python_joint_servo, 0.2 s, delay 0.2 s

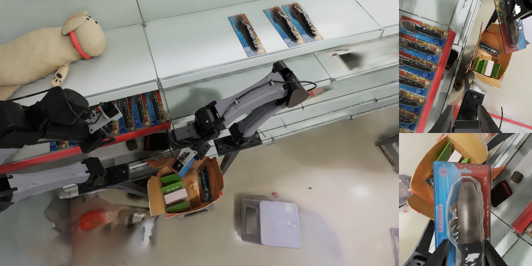R joints 96 65 47 -56 4 -35, -17 -73 115, 3 27 -96, 76 62 20, 40. L joints -69 49 75 -90 1 1, 55 162 271, 15 -40 -90, -94 -34 0, 30. Camera -233 -52 816, 37 -10 -92, -27 -96 0
right.servo_j([1.671, 1.142, 0.828, -0.979, 0.070, -0.611])
right.gripper.move(0.040)
left.servo_j([-1.201, 0.855, 1.314, -1.574, 0.020, 0.026])
left.gripper.move(0.030)

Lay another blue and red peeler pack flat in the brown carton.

right.servo_j([1.771, 1.282, 0.735, -0.786, 0.087, -0.687])
right.gripper.move(0.000)
